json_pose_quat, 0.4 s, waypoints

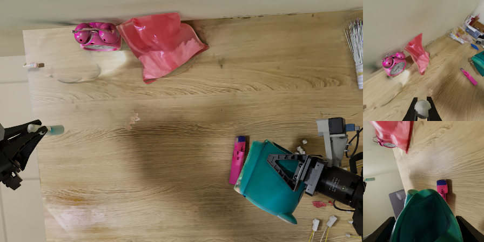R 353 -61 108, 5 84 -54, -7 -54 -84, 81. L 323 372 230, 70 -54 -47, -48 -84 26, 13. Camera 480 134 809, -14 2 -99, 24 -97 -5
{"right": {"position": [0.353, -0.061, 0.108], "rotation": [0.477, -0.878, 0.044, -0.004], "gripper": 0.081}, "left": {"position": [0.323, 0.372, 0.230], "rotation": [0.238, 0.842, -0.154, 0.459], "gripper": 0.013}}

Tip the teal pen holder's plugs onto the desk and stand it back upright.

{"right": {"position": [0.341, 0.007, 0.134], "rotation": [0.504, -0.855, -0.078, -0.101], "gripper": 0.074}, "left": {"rotation": [0.237, 0.842, -0.155, 0.459], "gripper": 0.000}}
